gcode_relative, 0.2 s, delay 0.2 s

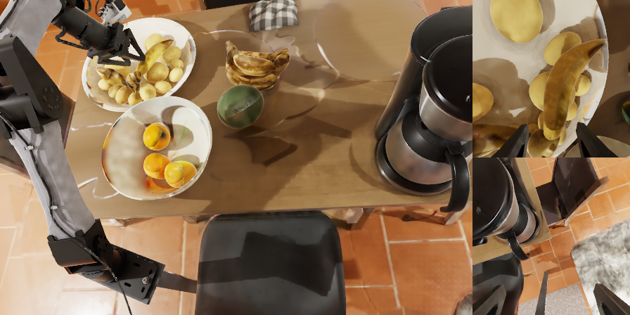R 282 -354 324, 49 0 -87, 2 -100 1, 92. L 460 457 98, 23 -34 -91, 12 -92 37, 51. Camera 45 -75 689, 35 29 -89, 33 -93 -17

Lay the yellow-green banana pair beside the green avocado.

T2 G91 G1 X1.8 Y-1.1 Z-5.8 A0.0 B0.0 C0.0 S46.2
